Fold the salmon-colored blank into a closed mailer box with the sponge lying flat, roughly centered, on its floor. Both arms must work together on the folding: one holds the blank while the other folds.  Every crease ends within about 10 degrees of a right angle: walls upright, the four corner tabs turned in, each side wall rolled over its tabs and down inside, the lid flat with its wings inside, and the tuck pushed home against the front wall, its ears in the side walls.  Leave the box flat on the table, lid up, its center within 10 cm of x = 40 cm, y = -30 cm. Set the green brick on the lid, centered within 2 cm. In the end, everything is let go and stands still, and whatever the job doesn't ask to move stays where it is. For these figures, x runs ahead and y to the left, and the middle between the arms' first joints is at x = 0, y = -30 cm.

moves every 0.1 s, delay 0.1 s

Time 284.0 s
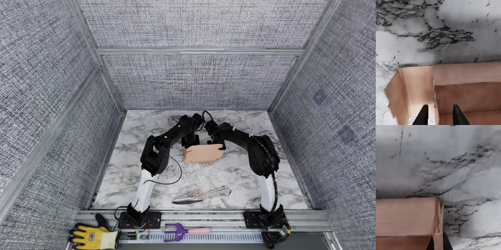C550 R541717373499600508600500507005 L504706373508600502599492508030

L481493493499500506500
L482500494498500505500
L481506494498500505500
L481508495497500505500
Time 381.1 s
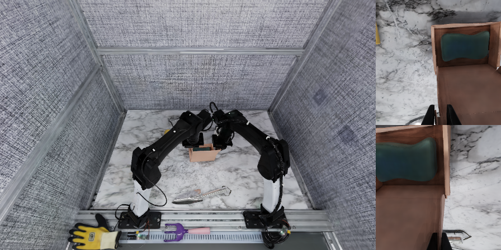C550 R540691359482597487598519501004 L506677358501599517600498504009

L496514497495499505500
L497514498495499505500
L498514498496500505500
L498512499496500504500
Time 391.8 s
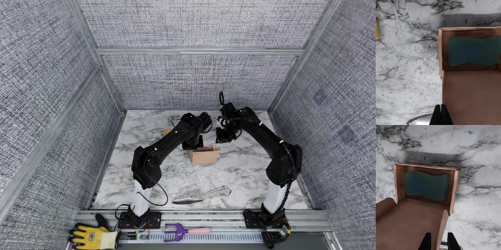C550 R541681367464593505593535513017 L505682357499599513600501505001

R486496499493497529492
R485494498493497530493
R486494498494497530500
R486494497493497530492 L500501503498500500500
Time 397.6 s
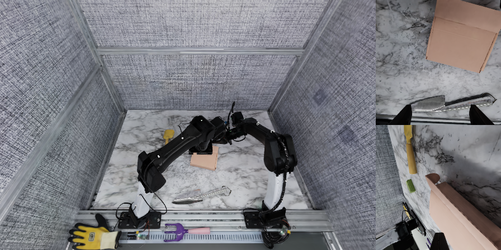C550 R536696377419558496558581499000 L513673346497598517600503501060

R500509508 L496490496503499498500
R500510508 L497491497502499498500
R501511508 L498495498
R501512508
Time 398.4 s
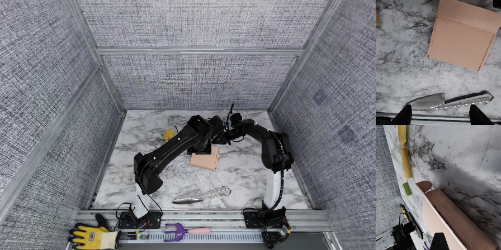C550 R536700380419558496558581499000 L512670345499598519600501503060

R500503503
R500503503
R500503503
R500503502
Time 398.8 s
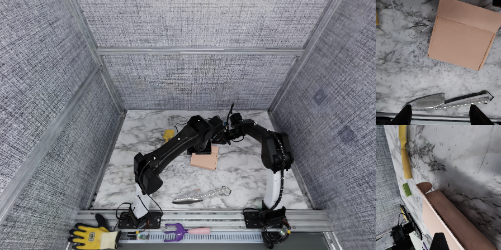C550 R536701380419558497558581500000 L512670345499598519600501503060

hold
hold
hold
hold
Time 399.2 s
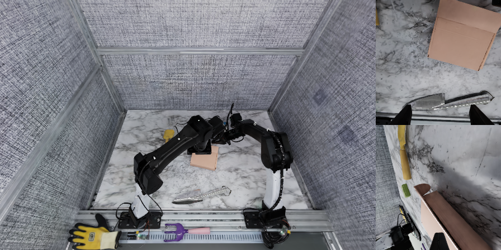C550 R536701381419558497558581500000 L512670345499598519600501503060

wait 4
L507515499504503500509
L513528497508507500509
L518535496511510498505
R510499497500500498500 L524526500516511493510
R520499496500502495500 L528517506520512489510
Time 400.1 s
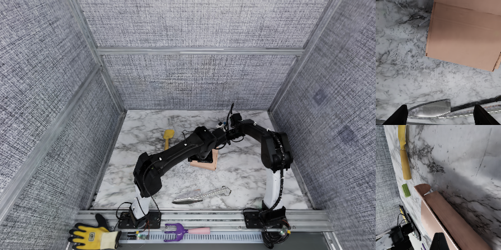C550 R536701381419558497558582501000 L514686341493597521599508494073

R528500494499502493500 L528515508520511489505
R531499492499503491500 L529518508520512490500
R531498490500502490500 L529521508519512490500
R529496489501502489500 L528519508518511491500
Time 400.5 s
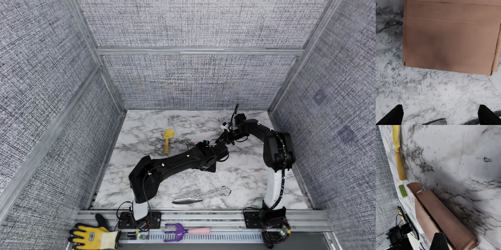C550 R545703381421561499561579497000 L519699339500594535598507482078

R527497487501502489500 L525517510515508490500
R526500485500502489500 L524517511512504490500
R520508482499502489500 L518522511508501492500
R515513482499502489500 L514528510506501494500
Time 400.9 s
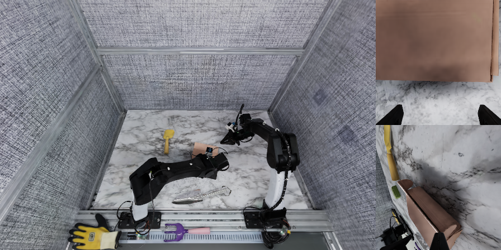C550 R551703379425566501566575496000 L523708339507590543597504476078

R507520480500502489500 L511528509504500495500
R503522483502503488500 L508524509503500496500
R500522486503504488500 L511513515503500496500
R496520490503504488500 L511506521504500496500
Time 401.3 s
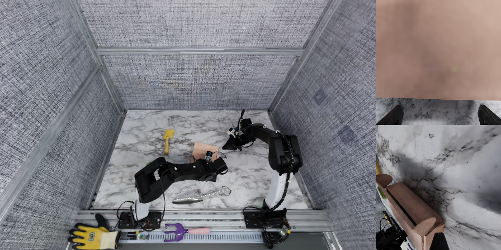C550 R553711373430572500572569493000 L525718340508590544597503476078

R497511496504503491500 L509502518503501496500
R497509499503504491500 L507498521503498497500
R496508499503504492500 L505498522502495498500
R496506498502503492500 L504497519501495499500
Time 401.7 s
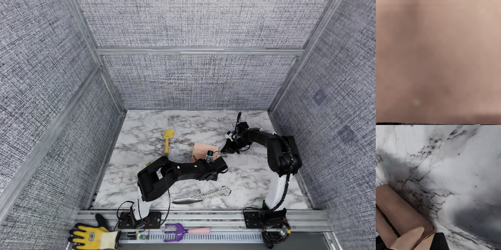C550 R551716372435576502575565492000 L527719344509589545597502476078

R498502497502503494500 L501498518501493499500
R502498499502503495500 L498498517500493500500
R504497499502503496500 L498497518500492500500
R504497498502502496500 L497497515501493500500
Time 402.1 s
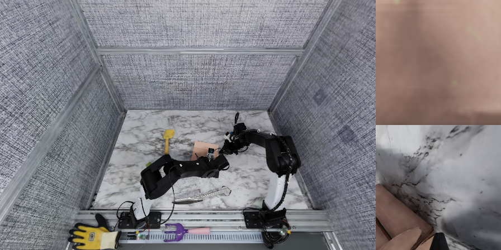C550 R550717372436577503577564492000 L529719347508589546598501480078

R503496497502502496500 L496498514501493500500
R502496498501501497500 L496498514501493500500
R501498499 L497498516501492500500
L496498517500492500500
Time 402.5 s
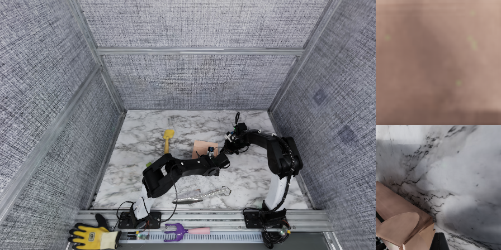C550 R550716371438579505578562492000 L529719349507588546599501484078

L495498514500493500500
L495498511500495500500
L495498508500496500500
L496498507501496500500
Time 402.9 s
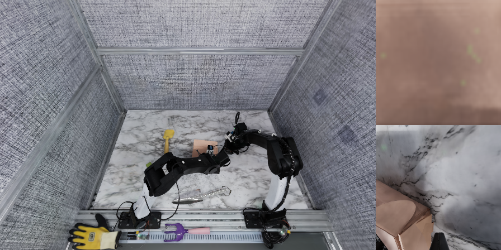C550 R551716372439579505579561492000 L529719351506588546599501487078

L496498507501496500500
L496498507501497500500
L496497507
L497498505
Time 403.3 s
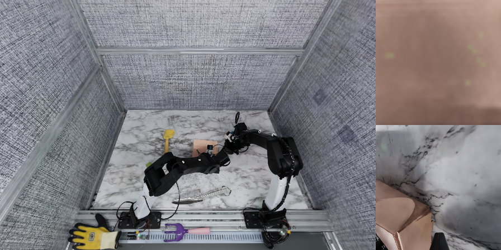C550 R551716371439579505579561492000 L528719352504588547599501489078

L500498503
L502498501
L503498500
L502498500
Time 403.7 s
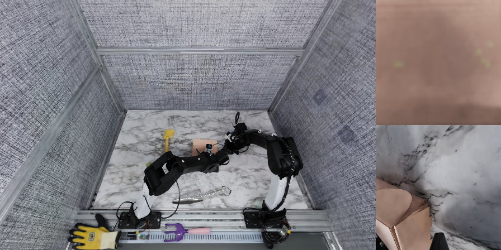C550 R551716371439579505579561491000 L527719353503588547599502490078

L502499500
L502499500
L502499500
L502499500
L502499500
L502499500
L502499500
R496503496 L502499500
R494506493 L502499500
R494506492 L502499500
R494505494
R493501499
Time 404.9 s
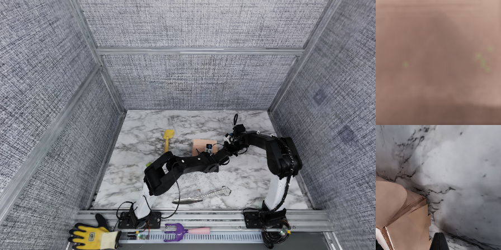C550 R549719368439579502579561492000 L528719353504588547599501490078

R495499502
R495499502
R495499502
R493499502
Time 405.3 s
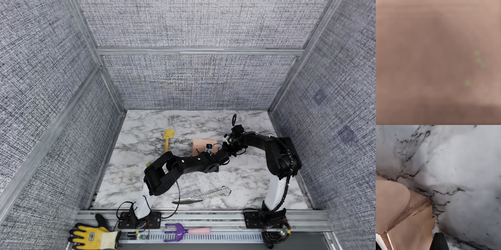C550 R547719369439579503579561492000 L528719353504588547599501490078

R492499502
R495500502
R498500503
R501500503
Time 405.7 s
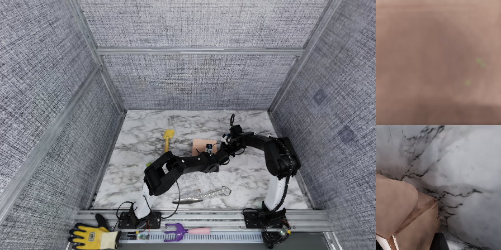C550 R545718368438579503578562492000 L528719353504588547599501490078

R501500503
R501500503
R501500503
R501500502
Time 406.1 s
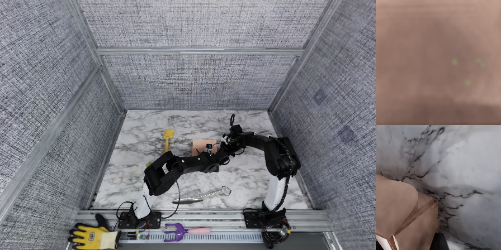C550 R545718369438579503578562492000 L528719353504588547599501490078

hold
hold
hold
hold
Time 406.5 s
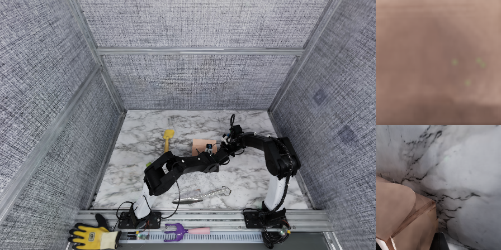C550 R545719369438579504578562491000 L528719353504588547599501490078

hold
hold
hold
hold
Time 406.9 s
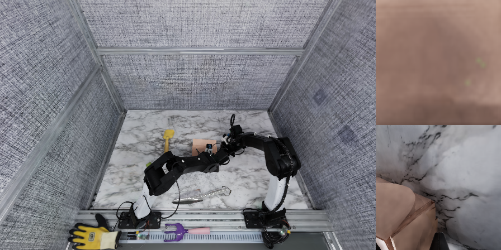C550 R545719369439579505579561491000 L528719353504588547599501490078

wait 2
R505498504500500503500 L499497497
R510497509501499506500 L499495494
R510497518501498510500 L499491494
R507497526501498514500 L498487494
R501499533500497515500 L498482495
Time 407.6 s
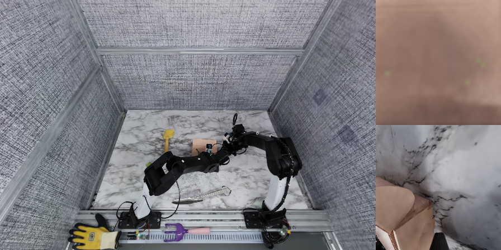C550 R548717374435576508575565493000 L527719353503588547599502490078

R497503530499496514500 L499478496
R496504519498496511500 L499480497
R495504512497496508500 L498485497
R494504509497497505500 L498490496
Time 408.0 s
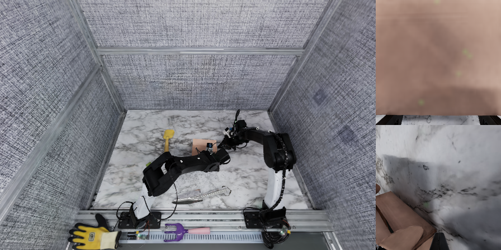C550 R548717382429570507570572495000 L528715353504588547599501489078

R489506508497498504500 L498492496
R487508504497498504500 L499492497
R489509501496499503500 L499492498
R490508498497499503500 L500494499
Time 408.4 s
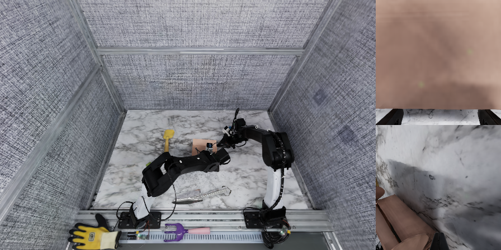C550 R546717383428569506569572495000 L527714352504588547599501490078

R492506497497500503500 L500497500
R495506498498500503500 L500500502
R496507498498500503500 L500501505
R497506498498499503500 L500501508
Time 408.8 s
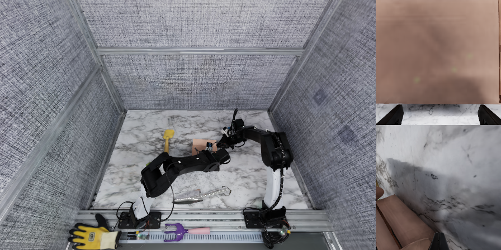C550 R545717383428569506569572495000 L528713352504588547599501490078

R497504499498499503500 L500502510
R497504498498499503500 L499505507
R497504499498499503500 L497507505
R497504499498499503500 L496509504498500503500
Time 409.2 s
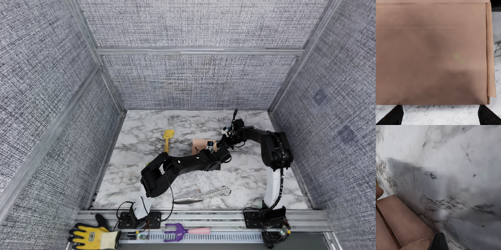C550 R545717383427569506568573495000 L529711353506587548599499490078

R498505499 L496509504498500503500
R498505500 L496509504498500503500
R499503501 L495511504498500503500
L495512503498500503500
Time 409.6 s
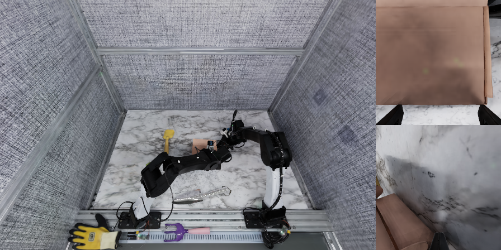C550 R544719382426567504567574493000 L529710353506587548600499490078

R500499502 L496511502498500503500
R500499502 L497511500498501503500
R500499502 L497511499
R500499502 L497510498
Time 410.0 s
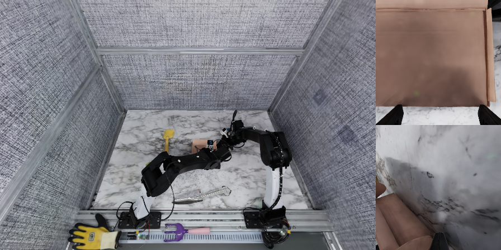C550 R544718382426567504567574494000 L529710354505587549600500490078

L497510497
L497510497
L497508496
L497507495
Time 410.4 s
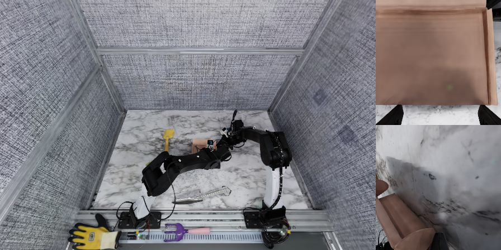C550 R544718383426567504567574494000 L529711355505587549600500490078

L497507495
L497507495
L497507495
L497507495
L497507495
L497507495
L497507495
L497507495
R509499501 L497508495
R518497502 L497510494
R519490502499498500500 L497511494
R519484502499496500500 L497512494
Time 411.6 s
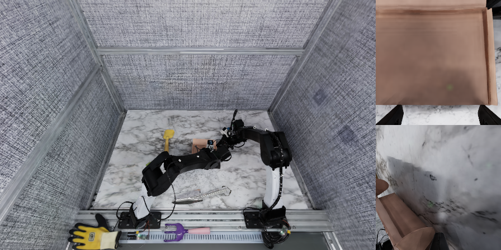C550 R547717384426567505567574496000 L529711355505587549599500490078

R513473501498489501500 L496512493
R508465497496483502500 L496512493
R504468493495483502500 L496512493
R503475484492485502500 L496512494
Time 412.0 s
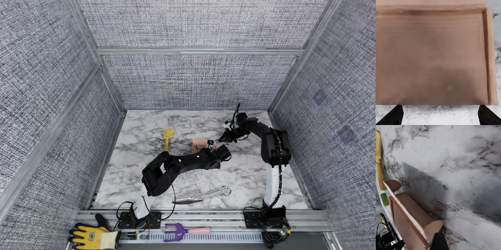C550 R550707392426567501567574509000 L529711355505587549599500490078

R496487478490487501500 L496512493
R489494481490488501500 L497512493
R485498485491489501500 L496512493
R483498486492490502500 L496512493
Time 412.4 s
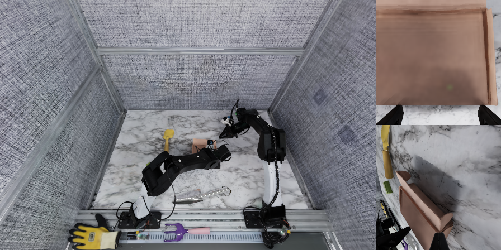C550 R549704391426567490565574514000 L529711355505587549599500490078

R483498486493491502500 L496512493
R486498486493493501500 L496512493
R489498488493494501500 L496512493
R491498490493495501500 L496512493
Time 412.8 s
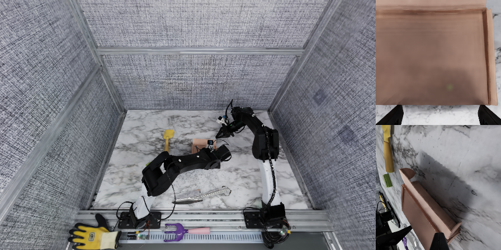C550 R544704391427566484563575520000 L529711355505587549599500490078

R491498490494495501500 L497512493
R491498489493495501500 L496512493
R492498488493496501500 L496512493
R495498488494498501500 L496512493
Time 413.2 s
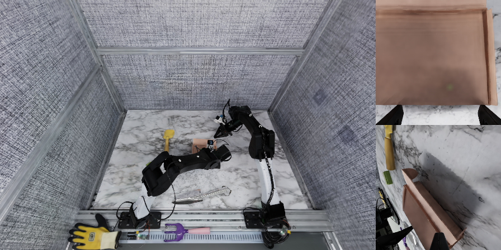C550 R541704392427566480562575523000 L529711355505587549599500490078

R498499487493499500500 L496512493
R499499488493500500500 L496512493
R499498489494500500500 L497512493
R499498490494500500500 L496512493
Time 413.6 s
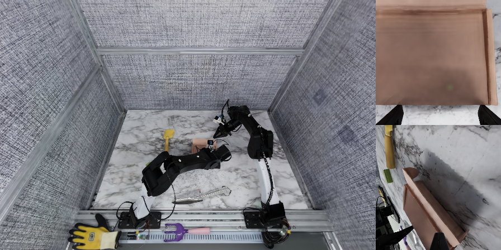C550 R541704391428566479562575522000 L529711355505587549599500490078

R499498491495500500500 L496512493
R499499493496500501500 L497512493
R499499496 L496512493
R500499498 L496512493
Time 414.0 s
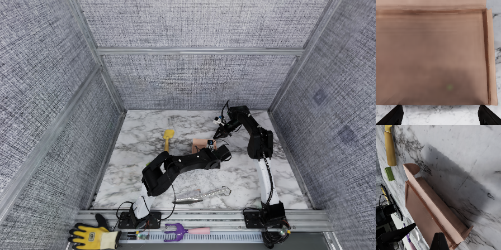C550 R541704389427564476562577519000 L529711355505587549599500490078

L496512493
L496512493
L496512493
L496512493
L497508495
L498505496
L498501497
L499498499
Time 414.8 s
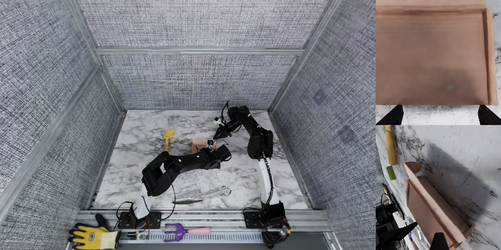C550 R540703389427564475561577519000 L529711355505587549599500490078

L499498499
L499498498
L498499495
L498498492
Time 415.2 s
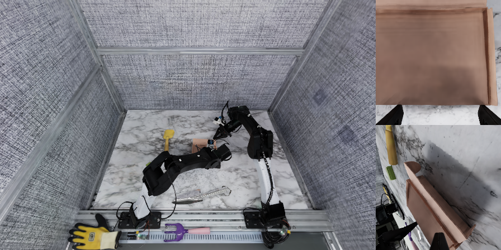C550 R540703389427564475561577519000 L529711355504588548599501490078

L498499491
L498499492
L498499492
L498499492
L498499492
L498499492
L497499493
L496499494
L500495497
L509487503503499495500
L511486505504499494500
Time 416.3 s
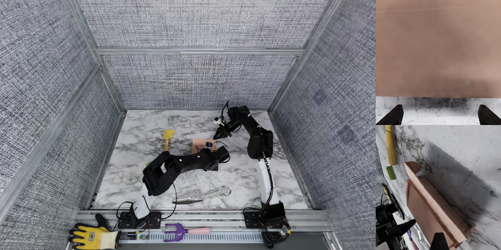C550 R540703389427564475561577519000 L525714352499590544599506490078

L510486505504499494500
L509486506504500495500
L508487506504500495500
L507487506504500496500
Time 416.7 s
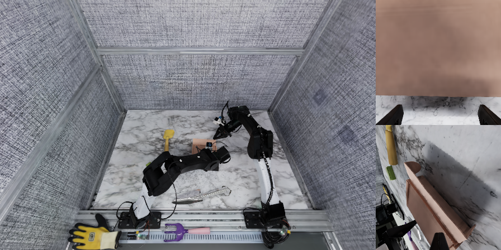C550 R540703389427564476561577519000 L527713352501589545599504490078

L505490504503500497500
L502494503
hold
hold
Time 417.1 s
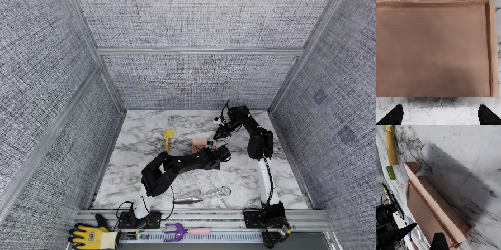C550 R540703389427564476561577519000 L528711353504588547600501490078

L498501500
L498501500
L498501500
hold
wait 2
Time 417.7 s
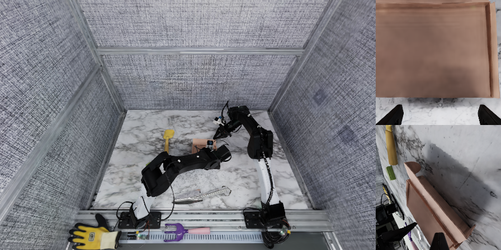C550 R540703389427564476561577519000 L528710353504588547600501490078

hold
L499502499
L499508499
L499514499
R497506498500501499500 L499516502
R495512496 L499517504
R495516497 L499514504
R495511501 L498515503
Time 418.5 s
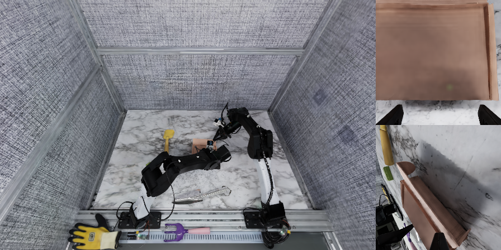C550 R540709387427564474562577516000 L529711354506587548600499490078

R496503505504501500500 L497515501498500503500
R498504503 L497516500498500503500
R498506500 L496516500498500503500
R498503500 L496516500498500503500
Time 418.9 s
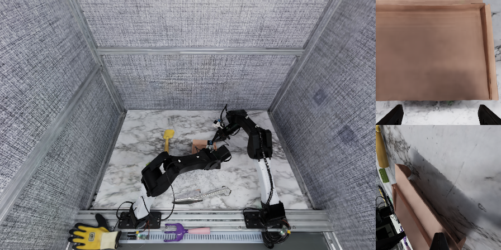C550 R540712389427564476562577518000 L529711354506587549600499490078

R498504499 L496515500498500503500
R499505498 L497512499498500503500
R499507497 L497507499
R500506496 L498502500
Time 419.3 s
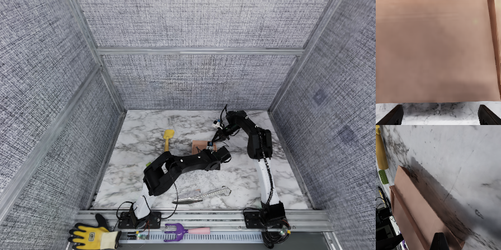C550 R539713389426563477561577519000 L529715354504588547600501490078

R500503497
R500501497
R500500497
R500500497
